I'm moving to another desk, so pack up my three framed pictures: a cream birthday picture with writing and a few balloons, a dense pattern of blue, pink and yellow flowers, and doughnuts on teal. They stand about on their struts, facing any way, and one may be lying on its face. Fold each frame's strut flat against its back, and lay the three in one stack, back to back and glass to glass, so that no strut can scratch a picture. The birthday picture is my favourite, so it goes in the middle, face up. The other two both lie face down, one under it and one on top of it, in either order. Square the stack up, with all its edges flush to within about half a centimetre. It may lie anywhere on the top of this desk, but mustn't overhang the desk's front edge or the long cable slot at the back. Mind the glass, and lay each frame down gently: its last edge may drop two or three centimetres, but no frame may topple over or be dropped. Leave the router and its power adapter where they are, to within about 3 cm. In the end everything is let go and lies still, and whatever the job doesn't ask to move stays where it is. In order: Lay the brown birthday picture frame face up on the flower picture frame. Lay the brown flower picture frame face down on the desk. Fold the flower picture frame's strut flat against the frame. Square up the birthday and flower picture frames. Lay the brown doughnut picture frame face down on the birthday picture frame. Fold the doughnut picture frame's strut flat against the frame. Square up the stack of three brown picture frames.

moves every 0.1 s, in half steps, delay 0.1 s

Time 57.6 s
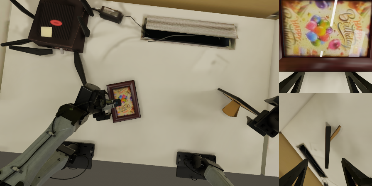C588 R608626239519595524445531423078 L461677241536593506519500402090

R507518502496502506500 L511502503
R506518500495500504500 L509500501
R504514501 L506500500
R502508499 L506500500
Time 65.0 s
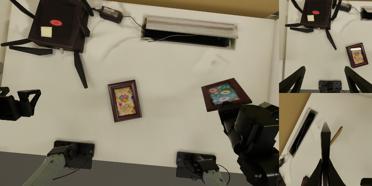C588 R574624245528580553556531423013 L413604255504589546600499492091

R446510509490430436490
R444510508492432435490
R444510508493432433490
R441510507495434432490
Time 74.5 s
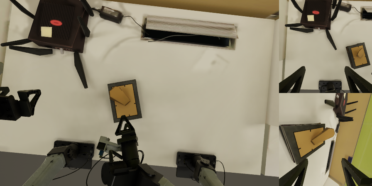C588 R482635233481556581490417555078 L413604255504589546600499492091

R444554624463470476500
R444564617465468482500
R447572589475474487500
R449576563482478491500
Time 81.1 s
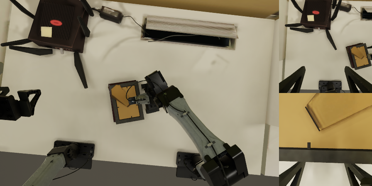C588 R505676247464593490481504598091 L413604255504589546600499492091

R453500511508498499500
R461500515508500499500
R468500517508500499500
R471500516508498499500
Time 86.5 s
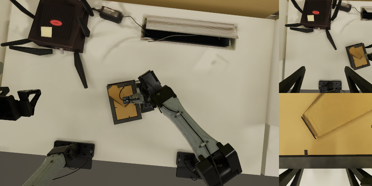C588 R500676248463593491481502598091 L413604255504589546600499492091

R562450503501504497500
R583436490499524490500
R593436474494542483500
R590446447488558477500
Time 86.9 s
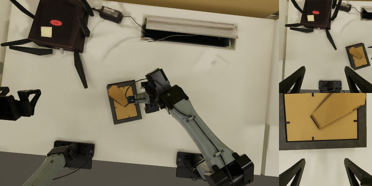C588 R507663247460592494488501599091 L413604255504589546600499492091

R583460433486570471500
R557474418486578469500
R537484408486584469500
R511498398486582471500
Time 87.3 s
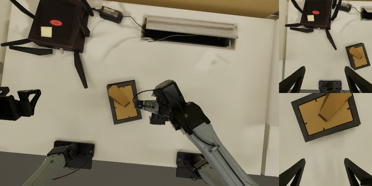C588 R512652235466594501519506598091 L413604255504589546600499492091

R503508398487582473500
R496522403490584476500
R494528405493586479500
R490540419500592481500
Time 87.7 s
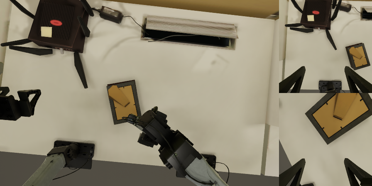C588 R504650216472596505548510587091 L413604255504589546600499492091

R485546433505596484500
R484558463512600486500
R482568491517602486500
R479590526522602484500
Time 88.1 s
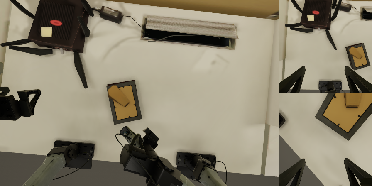C588 R494653202474596515576511564091 L413604255504589546600499492091

R475602546527598485500
R481588563530582488500
R485570570531566492500
R501552569527546491500
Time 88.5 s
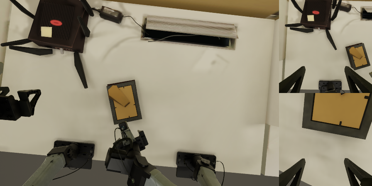C588 R486668206486595527595505531091 L413604255504589546600499492091

R510546564522530491500
R519536557519518487500
R522530556517514486500
R526524555515512487500
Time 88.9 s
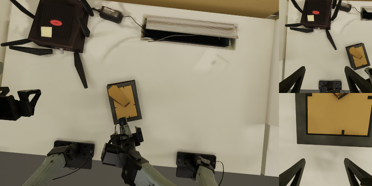C588 R483672210488594532597505523091 L413604255504589546600499492091

R526520553515510487500
R524520549514508485500
R524520549514506485500
R524520549514506485500
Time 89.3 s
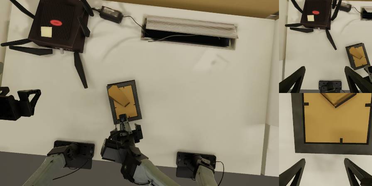C588 R483673213487594533598506521091 L413604255504589546600499492091

R526520548512504486500
R524520549511504484500
R526520546511504484500
R527520537511504484500
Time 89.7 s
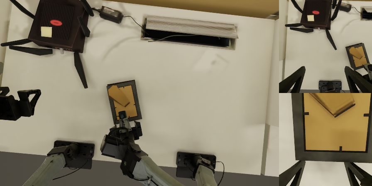C588 R482672217487593533598506521091 L413604255504589546600499492091

R529520531511504484500
R529520531510506484500
R529520531510506484500
R529520531510506484500
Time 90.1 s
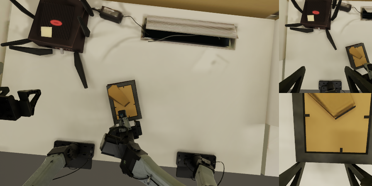C588 R482673217487593533598506521091 L413604255504589546600499492091

R530522528510506484500
R529518524510504486500
R523508520509504489500
R518504515508504491500
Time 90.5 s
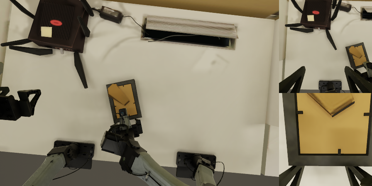C588 R484674219491593535598502520091 L413604255504589546600499492091

R514504512506504494500
R509504510505502496500
R508504506
R508504504
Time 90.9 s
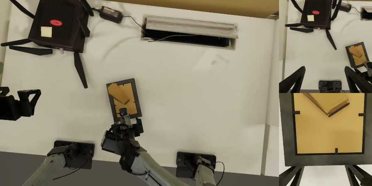C588 R485675220493593537598499520091 L413604255504589546600499492091

R508504504
R507504502
R504504501
R506506498
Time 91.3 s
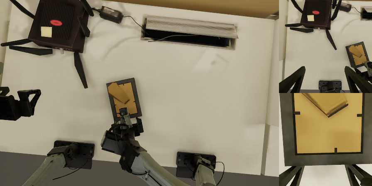C588 R485674220493592538598499520091 L413604255504589546600499492091

R504506499
R506506498
R505504496
R505504496
R505506496
R507500483
R509496470
R513482456
R514466441
R528438445494498500500
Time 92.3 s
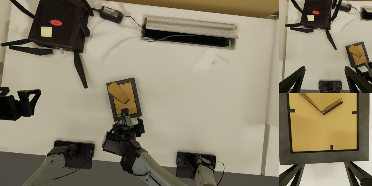C588 R490675218500592539598492517091 L413604255504589546600499492091

R526404450492494509500
R544380475490494516500
R564378490488494514500
R582390507487496513500
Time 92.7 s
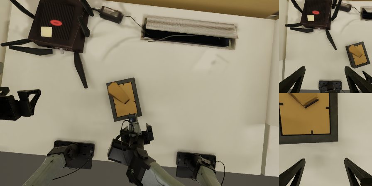C588 R504659217504593537598490515091 L413604255504589546600499492091

R587402514487494513500
R588412518489494512500
R589416521490492514500
R592420523492494513500
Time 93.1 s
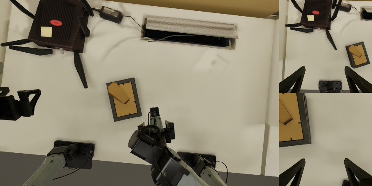C588 R521647224506594535599490509091 L413604255504589546600499492091

R592420523494492515500
R588416520499492515500
R585410521501490516500
R580400520506490519500
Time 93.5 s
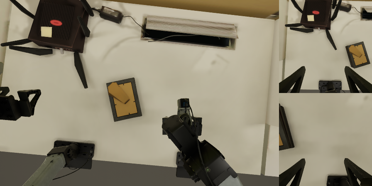C588 R547637231510595531599489500091 L413604255504589546600499492091

R580396520509490520500
R578392514511488520500
R578390513513486519500
R577390511516486518500
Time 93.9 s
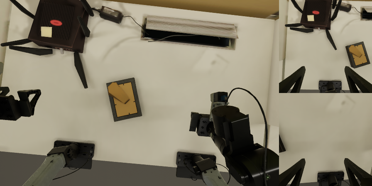C588 R568624235511594531599491491091 L413604255504589546600499492091

R575390511521486518500
R571396511524486515500
R568404514525486513500
R546426512523482512500
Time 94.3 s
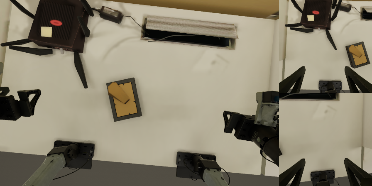C588 R589611236513592537598493483091 L413604255504589546600499492091

R525438513522480510500
R491454511518478509500
R472462511516478510500
R461470511514480512500
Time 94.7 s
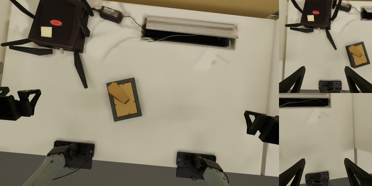C588 R595608236513591540599493485091 L413604255504589546600499492091

R463470508513484513500
R463470508513486513500
R465470509512486511500
R467476509511488509500
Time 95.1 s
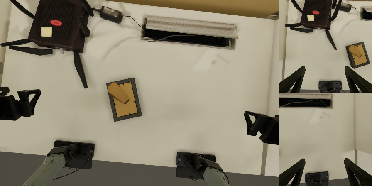C588 R594606237510590542599494487091 L413604255504589546600499492091

R474484504509490508500
R480490502506494506500
R485490501505496503500
R491492499
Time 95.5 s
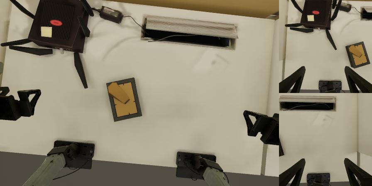C588 R591605238506589545600498491091 L413604255504589546600499492091

R497494497
R501496497
hold
hold
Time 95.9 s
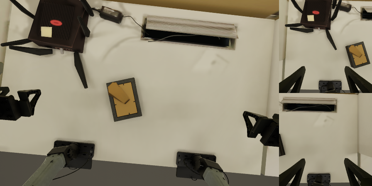C588 R591604237505589546600498491091 L413604255504589546600499492091

hold
L520508504492502496500
L540518508485504494500
L568532514474506492500
L584540519470506491500
L589546521468500493500
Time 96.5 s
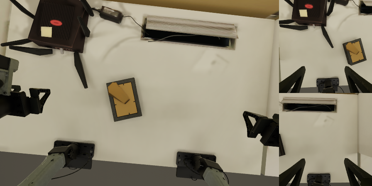C588 R591604237505589546600498491091 L422609257510594534599494486091

L587548520468496498500
L586550518469494502500
L584552519471492507500
L583552517474490511500
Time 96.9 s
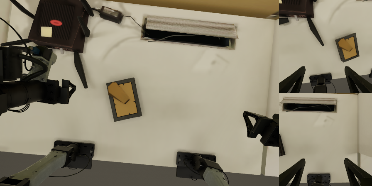C588 R591604237505589546600498491091 L438619260512598514598490485091

L583552517477488514500
L584548519483488514500
L585546523488486514500
L584542532491484511500
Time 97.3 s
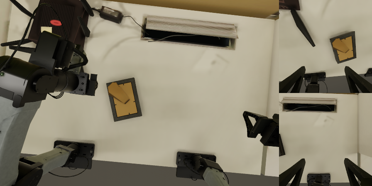C588 R591604237505589546600498491091 L453628263506600502599494488091

L584540540492484509500
L574546547490480503500
L567556552487480498500
L553570548482478495500
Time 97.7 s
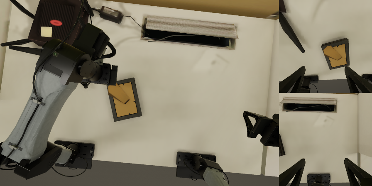C588 R591604237505589546600498491091 L465637272504600498600496495091

L550582543476480491500
L542592531472480490500
L537596524472480490500
L524594515470478491500
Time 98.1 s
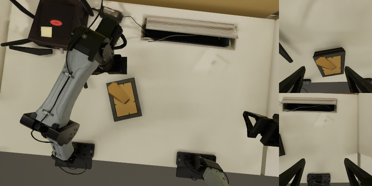C588 R591604237505589546600498491091 L473652278507599485600493504091

L517592513472478492500
L513580506475480494500
L513572502477484495500
L511554496484488495500
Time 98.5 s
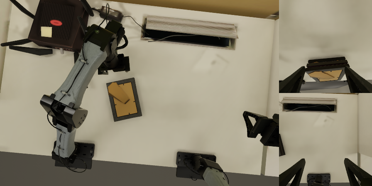C588 R591604237505589546600498491091 L474668279511595471599493514091

L511540494490490495500
L507530489492492496500
L502528480491494499500
L501514485494496500500
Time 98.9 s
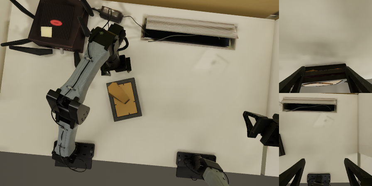C588 R591604237505589546600498491091 L475673278513594469598492517091

L503502489
L504494494
L504494492
L504494492
L504494492
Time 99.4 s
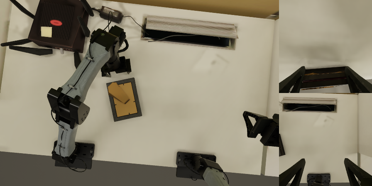C588 R591604237505589546600498491091 L475674277512594468598493517091

L503490497
L504488499
L503488501
L503488501
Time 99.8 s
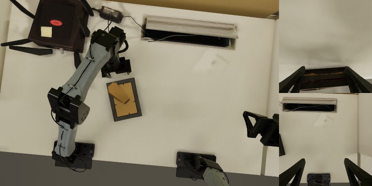C588 R591604237505589546600498491091 L475674277513593467598493519091

L503490501
L501492502
hold
hold
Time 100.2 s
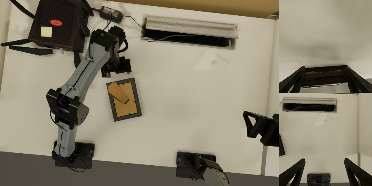C588 R591604237505589546600498491091 L475673277513594468598492519091

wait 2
L501504491
L503506484
L503506478
L506504475
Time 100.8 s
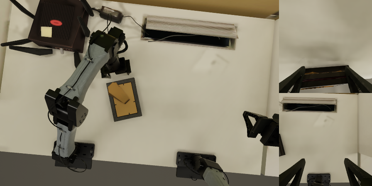C588 R591604237505589546600498491091 L474674276514594468598492519091

L508502474
L510502474
L510502478
L508502480
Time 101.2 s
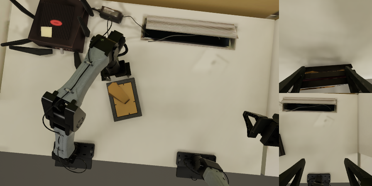C588 R591604237505589546600498491091 L475674273514594468598492519091

L509502482
L509502482
L508502487
L508502487
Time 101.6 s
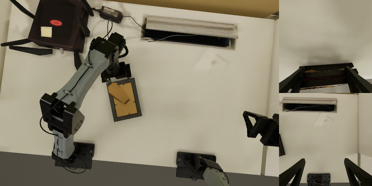C588 R591604237505589546600498491091 L475674271514594469598492520091

L509504489
L509504489
L509504489
L509504489
L507504489
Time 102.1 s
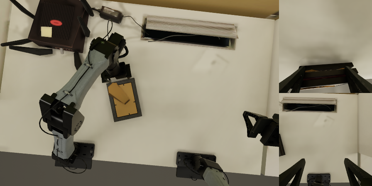C588 R591604237505589546600498491091 L475674271514594469598492519091

L506504492
L503502495
hold
hold
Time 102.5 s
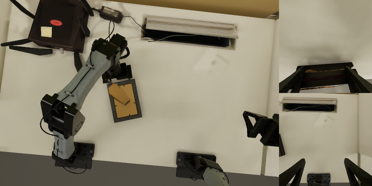C588 R591604237505589546600498491091 L476674270513594469598492519091

hold
L499500509
L496496520
L494488533
L492488547
L491488556508502499500
L491484557513506502500
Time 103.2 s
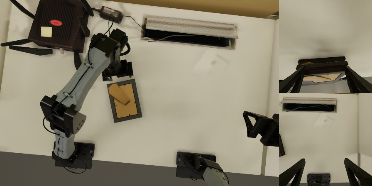C588 R591604237505589546600498491091 L478667274515594470598490518091

L493450557532516502500
L498426559552526504500
L482410529554534510500
L475386500554542512500
